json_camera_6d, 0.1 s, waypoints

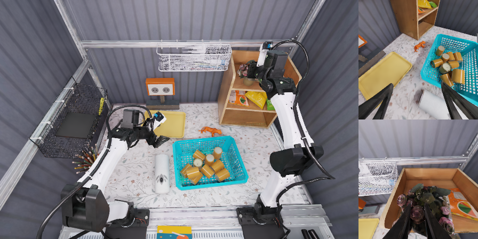R 356 -253 753, 10 -57 81, 99 8 -7, 25. L -81 60 778, 71 2 70, 52 66 -54, 90. Camera 873, -1 -63 -77
{"right": {"position": [0.356, -0.253, 0.753], "rotation": [0.020, -0.818, -0.575, 0.995, 0.075, -0.073], "gripper": 0.025}, "left": {"position": [-0.081, 0.060, 0.778], "rotation": [0.477, -0.747, -0.463, 0.516, 0.664, -0.541], "gripper": 0.090}}

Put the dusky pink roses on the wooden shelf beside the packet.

{"right": {"position": [0.356, -0.241, 0.763], "rotation": [0.019, -0.823, -0.568, 0.994, 0.074, -0.074], "gripper": 0.000}, "left": {"position": [-0.081, 0.060, 0.778], "rotation": [0.477, -0.747, -0.462, 0.514, 0.664, -0.543], "gripper": 0.090}}
